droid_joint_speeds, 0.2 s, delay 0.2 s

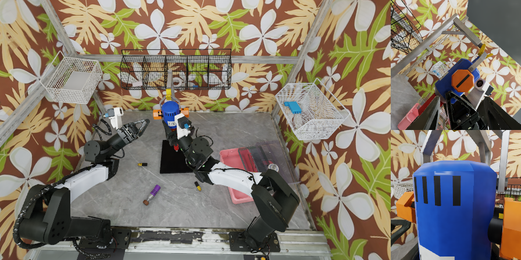R joints 49 90 56 52 14 -4, 356 34 352, 79 54 28, 56 -83 -1, 62. L joints -9 78 38 76 46 -78, 325 130 369, 45 -80 40, -70 -4 71, 56. Camera -127 -66 871, 64 1 -77, 2 -100 0

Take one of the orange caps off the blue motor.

[0.00, 0.00, 0.00, 0.00, 0.00, 0.00, 0.47, -0.35, 0.03, 0.18, -0.41, -0.51, 0.34, 0.40]
